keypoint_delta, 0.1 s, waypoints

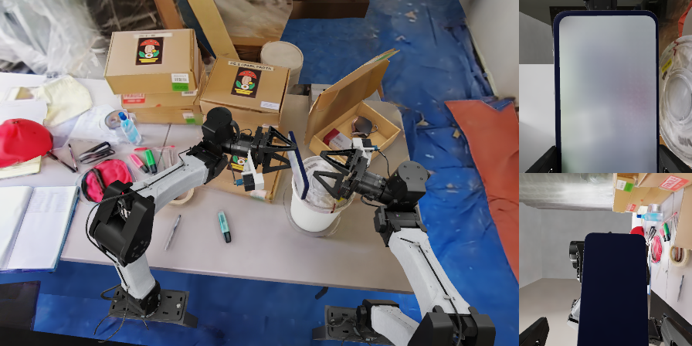R 157 600 373, -90 -1 43, -1 100 1, 89. L 83 610 407, 97 -1 -24, 1 100 0, 75. Camera 916, 1 86 51, 100 -2 0

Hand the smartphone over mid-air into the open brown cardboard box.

R500500500500496501500505501 L499500499499486500500513500
